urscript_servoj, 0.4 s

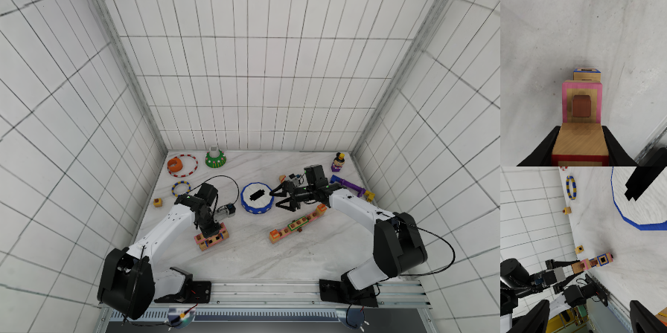R joints 27 90 59 -18 -54 55, 303 -44 181, 7 89 -45, -18 -43 -89, 70. L joints -20 72 51 -60 8 38, 205 201 111, 10 -19 -98, -86 -51 1, 31. Camera -129 61 893, 65 0 -76, 0 -100 0
servoj([0.4650, 1.5772, 1.0346, -0.3186, -0.9369, 0.9538]) # right
rq_move(63) # right
servoj([-0.3562, 1.2591, 0.8902, -1.0400, 0.1477, 0.6677]) # left
rq_move(169) # left

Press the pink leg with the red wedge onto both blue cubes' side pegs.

rq_move(62) # right
servoj([-0.3658, 1.2233, 0.8614, -1.0133, 0.1651, 0.6793]) # left
rq_move(255) # left
